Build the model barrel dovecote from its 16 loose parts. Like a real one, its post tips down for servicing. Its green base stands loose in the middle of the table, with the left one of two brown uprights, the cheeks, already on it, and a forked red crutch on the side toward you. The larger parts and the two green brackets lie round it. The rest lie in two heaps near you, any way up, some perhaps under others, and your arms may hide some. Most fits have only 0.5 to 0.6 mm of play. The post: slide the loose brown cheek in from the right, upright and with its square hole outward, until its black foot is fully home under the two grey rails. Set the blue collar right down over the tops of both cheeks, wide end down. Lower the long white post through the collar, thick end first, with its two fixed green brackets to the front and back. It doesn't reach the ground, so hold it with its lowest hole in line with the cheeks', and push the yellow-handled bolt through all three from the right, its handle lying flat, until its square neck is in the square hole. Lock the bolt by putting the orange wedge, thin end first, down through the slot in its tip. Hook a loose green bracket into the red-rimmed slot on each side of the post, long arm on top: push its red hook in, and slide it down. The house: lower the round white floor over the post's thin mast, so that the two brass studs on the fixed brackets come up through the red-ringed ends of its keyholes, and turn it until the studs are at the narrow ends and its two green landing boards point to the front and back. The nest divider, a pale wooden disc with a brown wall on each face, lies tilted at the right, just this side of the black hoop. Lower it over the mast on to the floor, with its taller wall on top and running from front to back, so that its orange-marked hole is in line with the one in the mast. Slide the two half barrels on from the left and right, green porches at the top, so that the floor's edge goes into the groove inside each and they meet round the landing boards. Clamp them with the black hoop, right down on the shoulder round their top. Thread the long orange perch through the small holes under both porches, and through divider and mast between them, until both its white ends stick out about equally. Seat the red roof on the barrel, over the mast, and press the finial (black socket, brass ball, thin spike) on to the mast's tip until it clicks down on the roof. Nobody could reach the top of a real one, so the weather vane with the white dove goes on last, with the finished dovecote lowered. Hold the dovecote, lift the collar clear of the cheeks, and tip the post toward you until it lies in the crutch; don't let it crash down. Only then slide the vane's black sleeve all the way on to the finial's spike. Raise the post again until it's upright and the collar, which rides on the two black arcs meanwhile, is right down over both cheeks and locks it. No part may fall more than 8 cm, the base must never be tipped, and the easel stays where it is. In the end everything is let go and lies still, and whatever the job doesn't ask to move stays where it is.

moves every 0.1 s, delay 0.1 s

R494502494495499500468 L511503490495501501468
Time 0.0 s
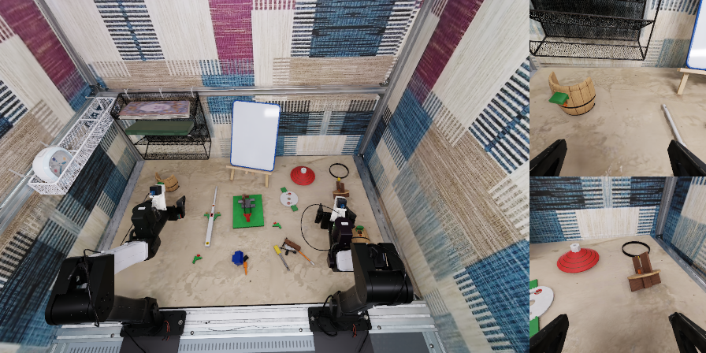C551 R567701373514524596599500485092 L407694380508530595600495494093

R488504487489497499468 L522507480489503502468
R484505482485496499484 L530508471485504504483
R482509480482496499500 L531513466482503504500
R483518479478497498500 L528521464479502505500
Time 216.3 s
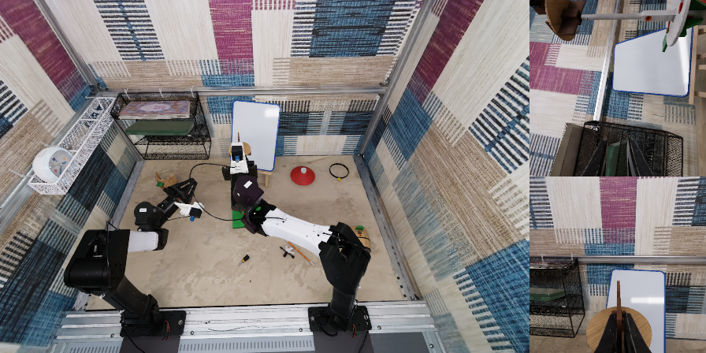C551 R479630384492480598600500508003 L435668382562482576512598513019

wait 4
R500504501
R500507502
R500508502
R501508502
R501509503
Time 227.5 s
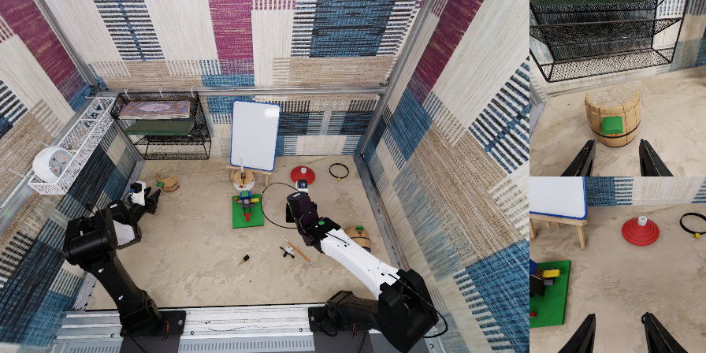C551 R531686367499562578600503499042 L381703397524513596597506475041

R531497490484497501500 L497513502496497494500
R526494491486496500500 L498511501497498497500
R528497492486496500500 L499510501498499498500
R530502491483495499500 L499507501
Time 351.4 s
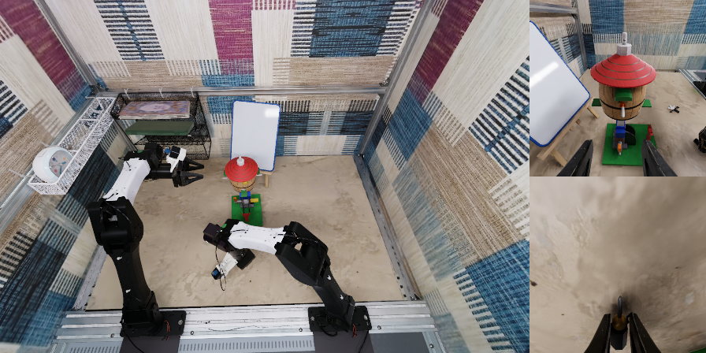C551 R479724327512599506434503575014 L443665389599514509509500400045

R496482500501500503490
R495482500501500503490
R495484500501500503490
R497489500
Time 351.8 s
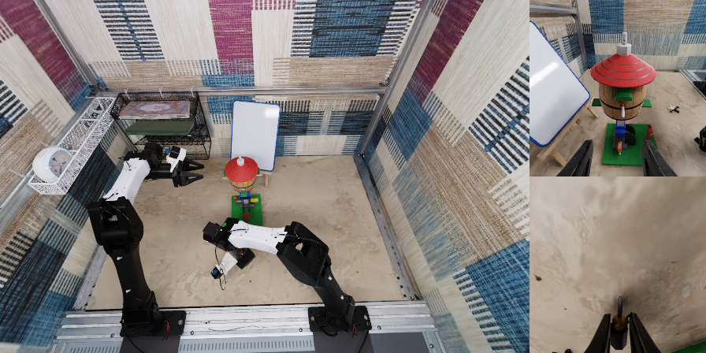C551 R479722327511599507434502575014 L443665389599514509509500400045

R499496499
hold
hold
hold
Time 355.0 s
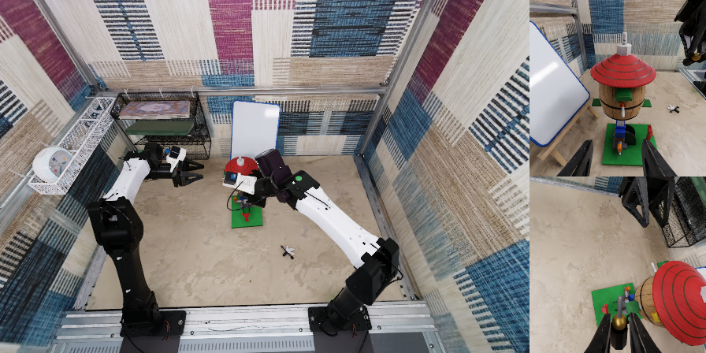C551 R478654360430562535519468593014 L443665389599514509509500400045

R491426526507512532490
R493428528508512533490
R495430528509512533490
R496436529510512533490
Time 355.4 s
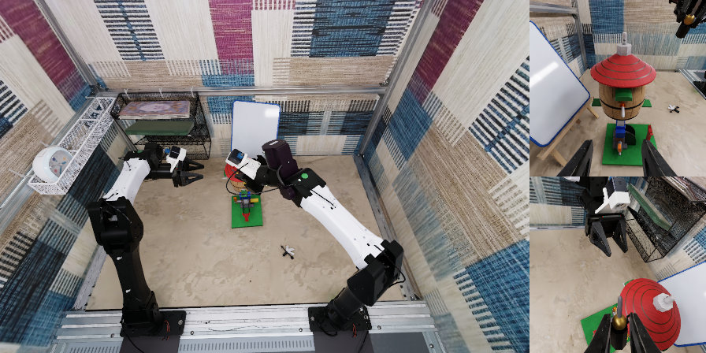C551 R477640368423543547539474588014 L443665389599514509509500400045

R497443529510512533490
R498463531507512530490
R500477533506512527490
R500483531506511523490
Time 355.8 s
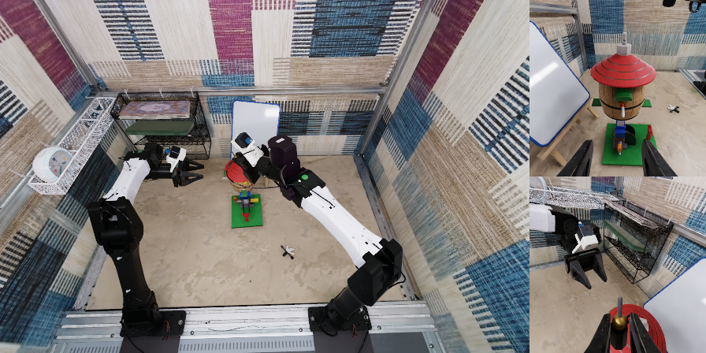C551 R476631376421522558555483582014 L443665389599514509509500400045

R499487529506510521490
R498489527507509519490
R499490526507509518490
R501490522507508516490
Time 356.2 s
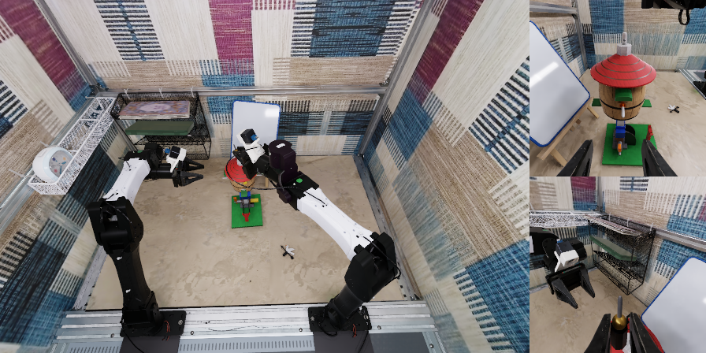C551 R476632384425510565564492576014 L443665389599514509509500400045

R502490519507507514490
R502491514506505512490
R501494511506504510490
R501498508505503508490
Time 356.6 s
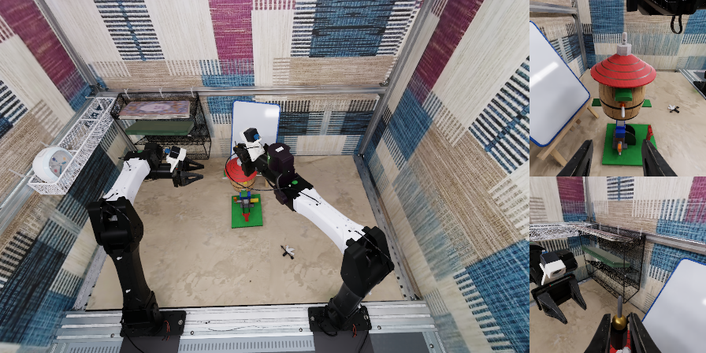C551 R476632388428502569569497572014 L443665389599514509509500400045

R502502507505502506490
R502504506505502505490
R502504505505502504490
R501503504505502504490
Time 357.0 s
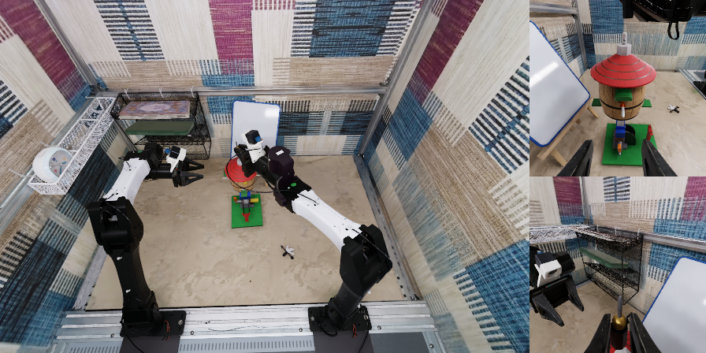C551 R476635389429500570570498571014 L443665389599514509509500400045

R501502504505501504490
R500502504505501504490
R500503504504501504490
R500502504504501503490
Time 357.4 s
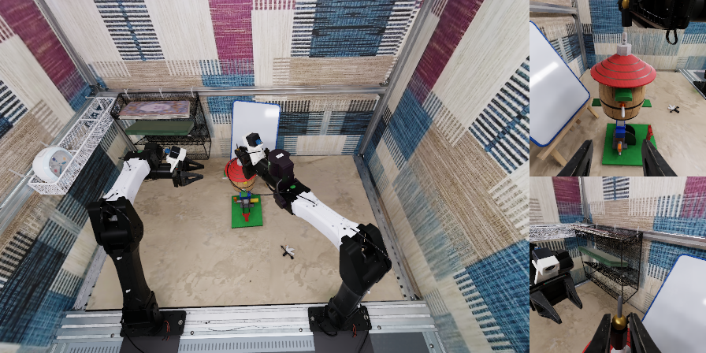C551 R477637390429500570570498571014 L443665389599514509509500400045

R501499503504501503490
R501496503504501503490
R501496503504501503490
R501496503504501503490
R501496503504501503490
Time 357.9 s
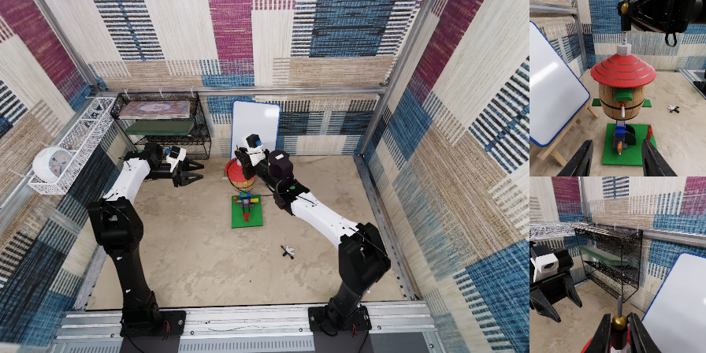C551 R477638390429500570570499571014 L443665389599514509509500400045

R501496503504501503490
R500496502503501503490
R500496501503501502490
R500496500
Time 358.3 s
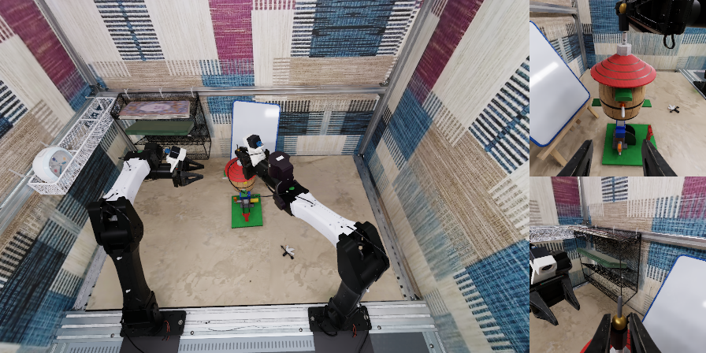C551 R477638390429497571571498571014 L443665389599514509509500400045

R500498500
hold
hold
R499502499
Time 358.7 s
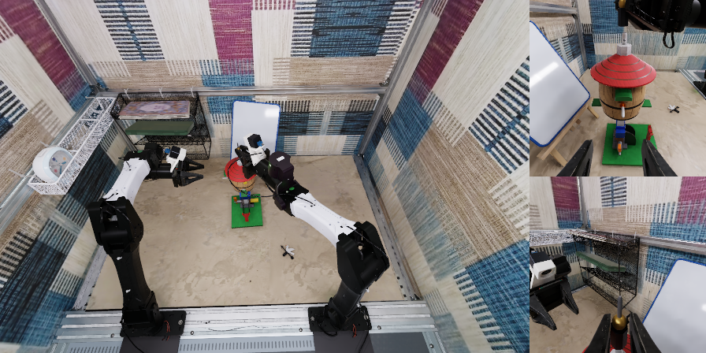C551 R477637391430494571571498570014 L443665389599514509509500400045

R500502499
R500502500
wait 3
R500502498
R499503497501500501490
R499504496
R500501496503501502490
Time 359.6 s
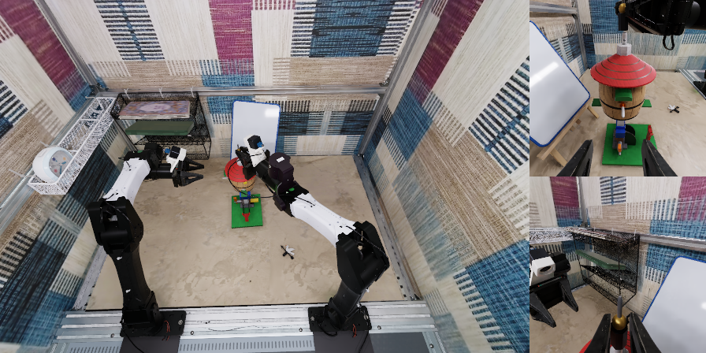C551 R477639391430495571572498570014 L443665389599514509509500400045

R500496496504500503490
R499492496504500503490
R499490496503500502490
R499491497503500502490
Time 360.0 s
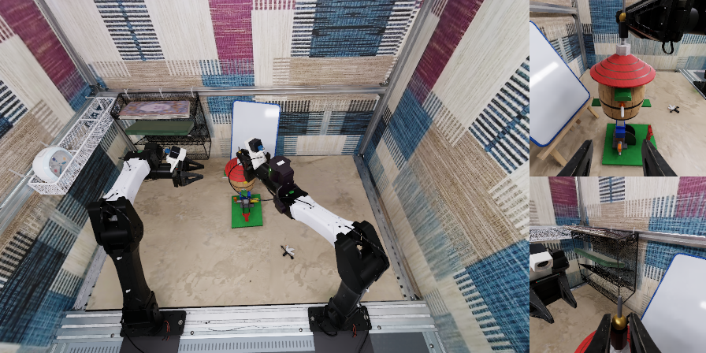C551 R478641390431495572572498569014 L443665389599514509509500400045

R498492497
R498492497
R498493497
R499495498
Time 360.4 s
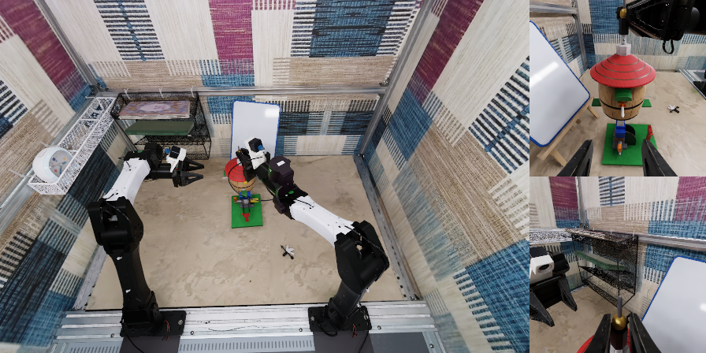C551 R477640390431493572572498569014 L443665389599514509509500400045

R500496498
R501497499
R501497499
R500498499
R500498499
R501498499
R500498499
R501498499
R501498499
R501498499
R500498499
R501500499
R501502499
R501504500
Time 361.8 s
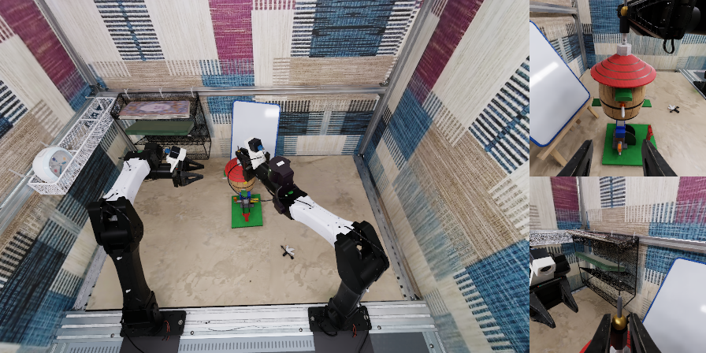C551 R477639390431492572572498569014 L443665389599514509509500400045

R501506500
R501507501
R501508501
R501509501
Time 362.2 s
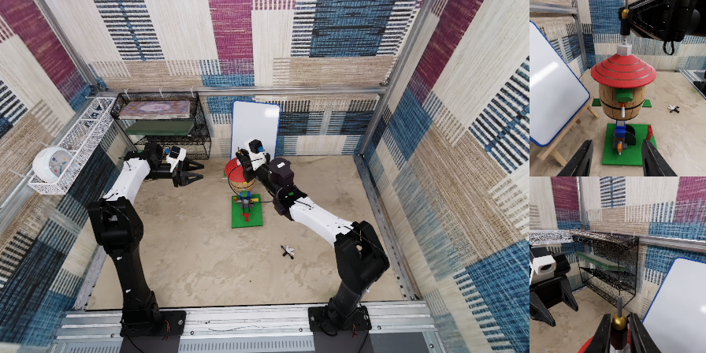C551 R477640390431491572572497569014 L443665389599514509509500400045

R501510502
R500511502
R500512502
R500514503
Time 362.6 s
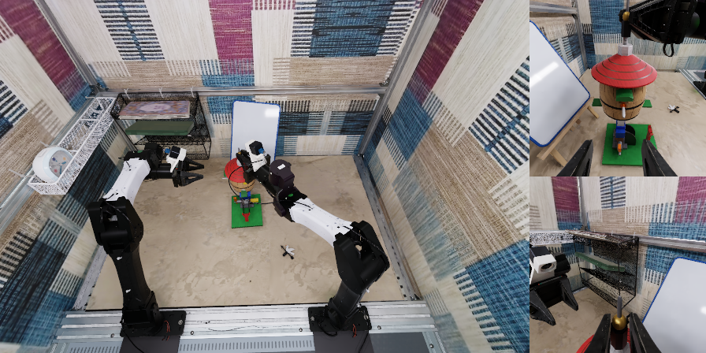C551 R478641389431490572572497569014 L443665389599514509509500400045

R500515503
R499514503
R499514503497499498490
R499514504497499498490
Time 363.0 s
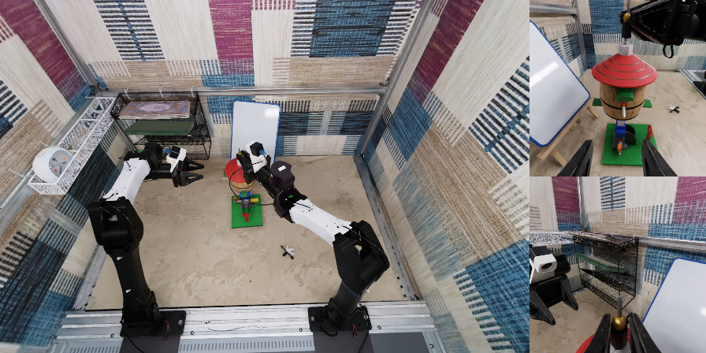C551 R478641389431489572572497569014 L443665389599514509509500400045

R499514504497499498490
R499514504497500498490
R499514504497500498490
R499514504497500498490
R499513504497500498490
R498511503498500498490
R498509502
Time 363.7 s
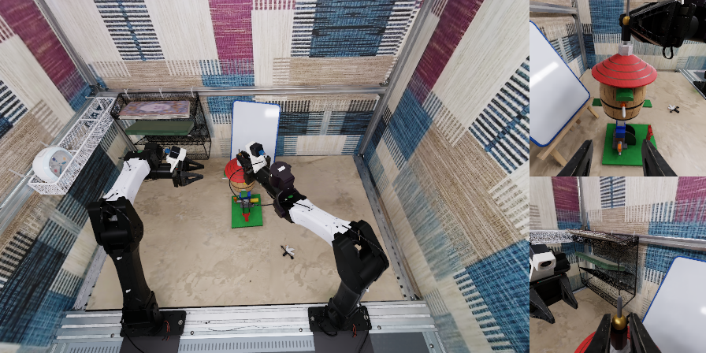C551 R478642389431489572572497569014 L443665389599514509509500400045

R498509502
R499508501
R500504500
R500502500
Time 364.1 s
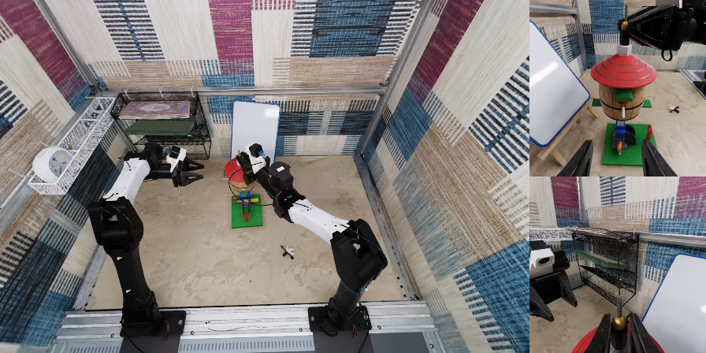C551 R477644390431491572572497569014 L443665389599514509509500400045

R500503500
R500503499
R500502500
R500502500
R500503500
R500502500
R500502500
R500502500
R500502500
R500499501500500500490
R499495502502501501490
R499495502502501501522
R499495502502501501522
R500495502502501501518
R501489502504501503500
R502485501505501503500
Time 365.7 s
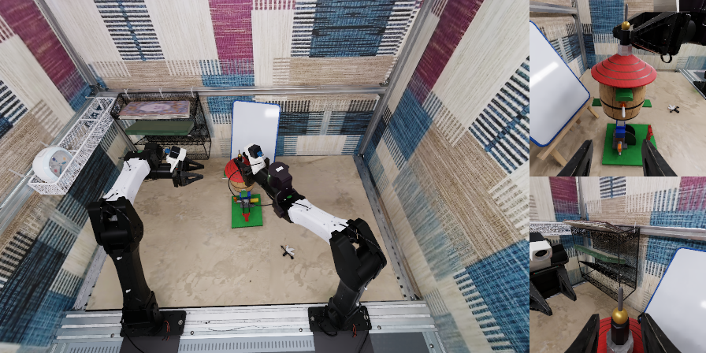C551 R477647390431494572572498569035 L443665389599514509509500400045

R502485501505501503500
R503486498504501503500
R504488497503501503500
R508491494502501502500
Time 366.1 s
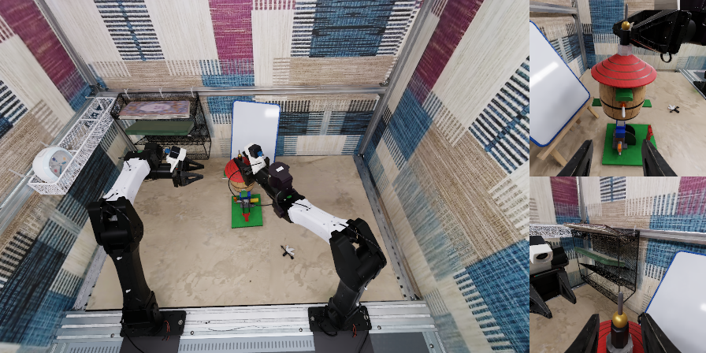C551 R477645390431492572572497569035 L443665389599514509509500400045

R511493491
R513493487 L508489506
R514488484503500502500 L516478513501499498500
R516485483504500503500 L523467519503499498500
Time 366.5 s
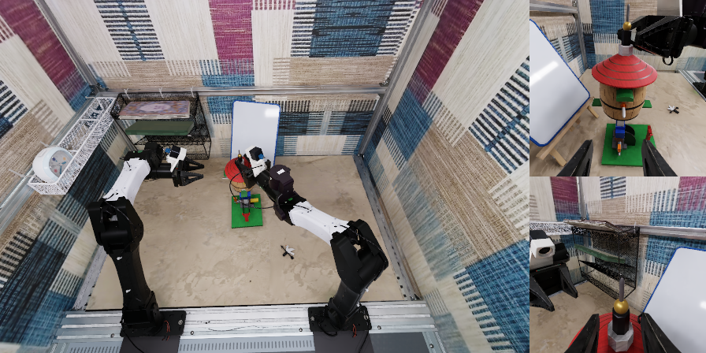C551 R478647388431493572572497569035 L444665390599514509510498400045

R514485486504500503500 L520466515504499498500
R515492483503497502500 L520458512506499497500
R516498478503494502500 L520456508505499496500
R518503473503491502500 L524453505505499495500
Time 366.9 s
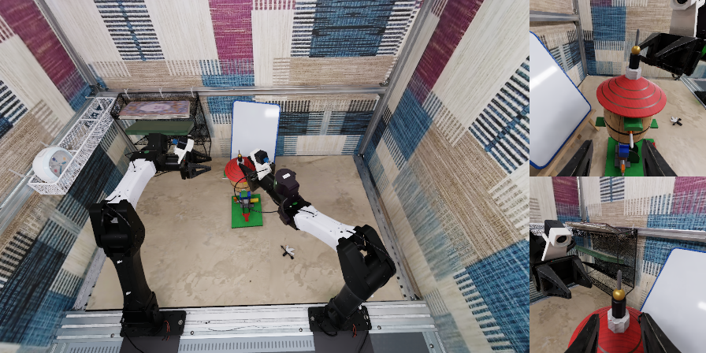C551 R482648385431492572573497569035 L451658394599511509509497400045

R514498476504492503500 L520457504506499495500
R514499473505490503500 L527469499506500495500
R516502469505488503500 L532480496506499495500
R518506468504487502500 L536487495505499495500
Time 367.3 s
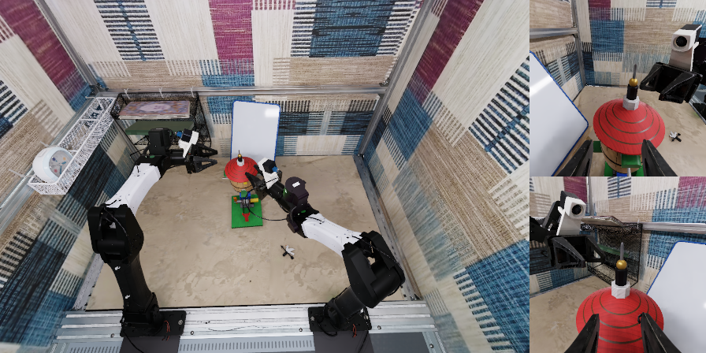C551 R488653379427492568568496573035 L459651393600506507507496400045

R519508468504487502500 L531487494506498495500
R519510467504486502500 L522483494508497495500
R520514465503485502500 L515482493509496495500
R518519470502484501500 L508479496510496496500
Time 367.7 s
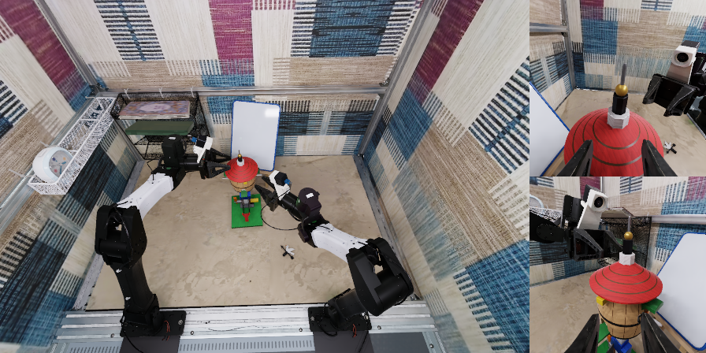C551 R495661372421493560561495579035 L470654390600503504504492400045

R514522474502482501500 L504479499510496497500
R512526478502481500500 L502480500509496497500
R506524482500483500500 L500483500508496498500
R500526490499483500500 L500484500507497498500
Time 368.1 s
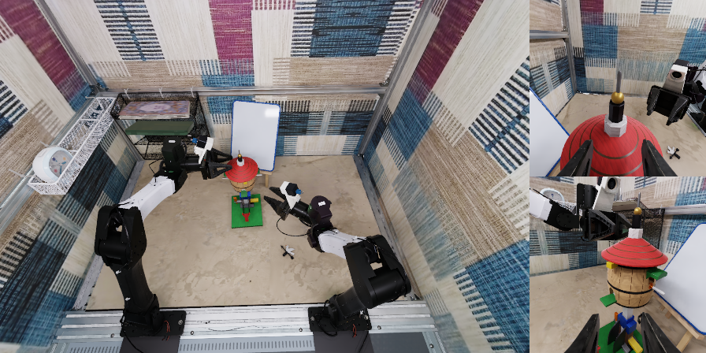C551 R502670367414493550550494586035 L471653389600500505505495400045

R495526498499482500500 L500484500507497499500
R494533506498481499500 L500486500506497499500
R496520506500485500500 L500491500504498499500
R492513509501485500500 L500497500
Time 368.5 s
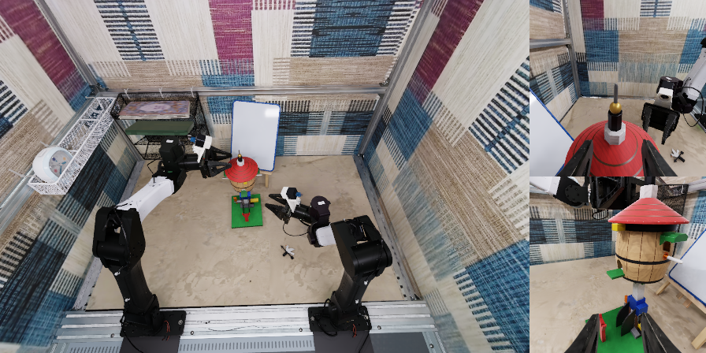C551 R502683369407497537537498593035 L471649389600499507507500400045

R487513512501483500500 L500502501
R484521520500482500500 L500504501
R488521516498486499500 L500503501
R488522515497485499500 L500503501
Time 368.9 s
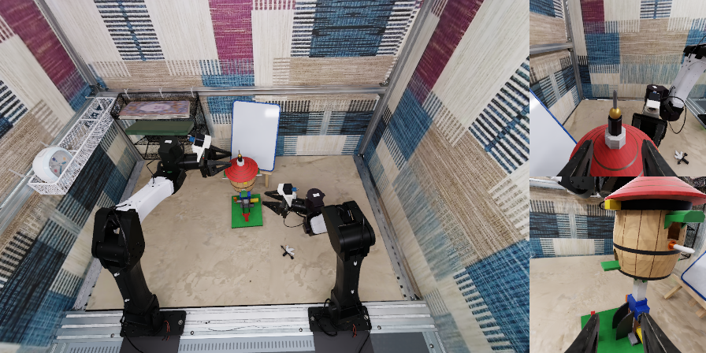C551 R498689375403496523523496597035 L471648389600498508508502400045

R487521516497484499500 L500503501
R485525521496484498500 L500503501
R488526515493486497500 L500503500
R490522511493488497500 L500503501
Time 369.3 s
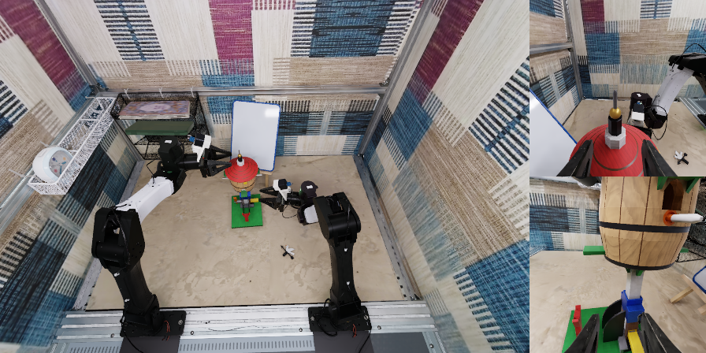C551 R494696383401497510510494599035 L471648389600498508508502400045

R491518510494489498500 L500503501
R492517510495491498500 L500503501
R494517508494492498500 L500503501
R495514506494493498500 L500502500
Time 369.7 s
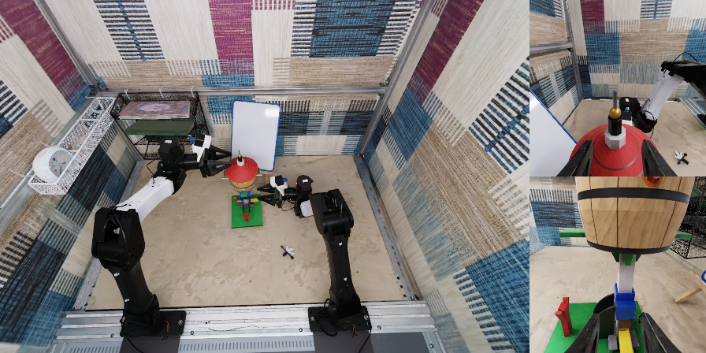C551 R492700388400498502502495600035 L471648389600498508508502400045

R495512505495494499500 L500502501
R495512504495495499500 L500502501
R495512503495495499500 L500502501
R495510503495495498500 L500502501
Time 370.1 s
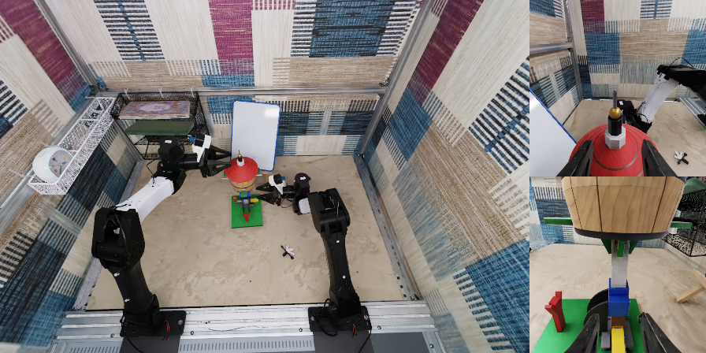C551 R491703391400498497498495600035 L471648389600498508508502400045

R495509503495495498500 L500502501
R496507501495496498500 L500502501
R496508498495497499500 L500502501
R497508497494497499500 L500502501
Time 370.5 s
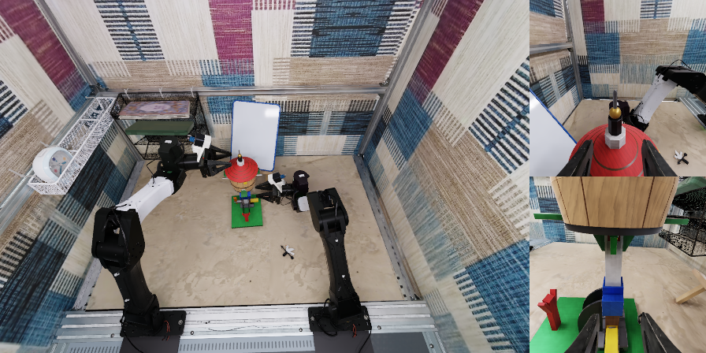C551 R490703393400499495495494600035 L471648389600498508508502400045

R497507497495498499500 L500502501
R497505497495498499500
R497503497496498499500
R497503497496498499500
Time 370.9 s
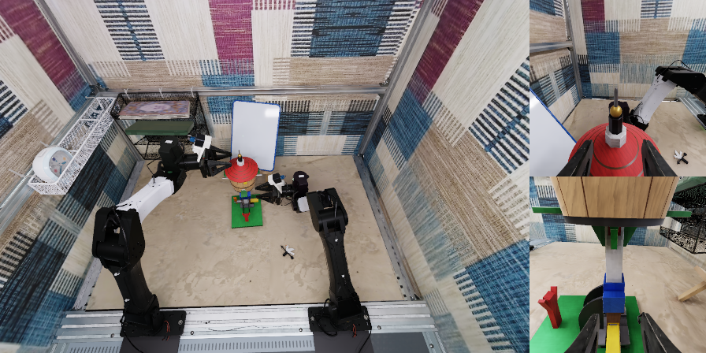C551 R490705392400499495495496600035 L471648389600499508508501400045

R498502498497498499500
hold
hold
hold
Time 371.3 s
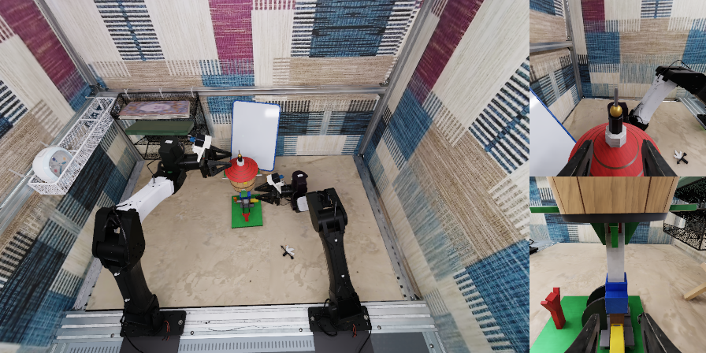C551 R489705392400500493493500600035 L471648389600499508508501400045

hold
hold
hold
R496499500 L508500501
